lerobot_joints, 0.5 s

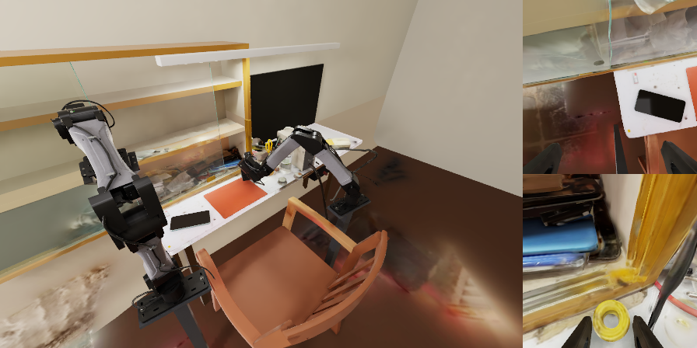R joints 46 135 84 8 49 34, 465 -101 15, 87 -19 -47, -20 -98 2, 39. L joints 12 76 99 -84 6 10, 273 444 307, 48 0 -88, 0 -100 0, 90. Camera -402 326 689, 70 -42 -58, -51 -86 0
{"right_j1.pos": 46.0, "right_j2.pos": 135.2, "right_j3.pos": 83.9, "right_j4.pos": 8.1, "right_j5.pos": 48.8, "right_j6.pos": 34.1, "right_grip.pos": 42, "left_j1.pos": 11.7, "left_j2.pos": 75.9, "left_j3.pos": 98.9, "left_j4.pos": -84.3, "left_j5.pos": 6.0, "left_j6.pos": 10.3, "left_grip.pos": 97}

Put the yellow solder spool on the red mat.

{"right_j1.pos": 46.0, "right_j2.pos": 135.2, "right_j3.pos": 84.3, "right_j4.pos": 8.1, "right_j5.pos": 48.6, "right_j6.pos": 34.1, "right_grip.pos": 39, "left_j1.pos": 11.7, "left_j2.pos": 75.9, "left_j3.pos": 98.9, "left_j4.pos": -84.3, "left_j5.pos": 6.0, "left_j6.pos": 10.3, "left_grip.pos": 98}
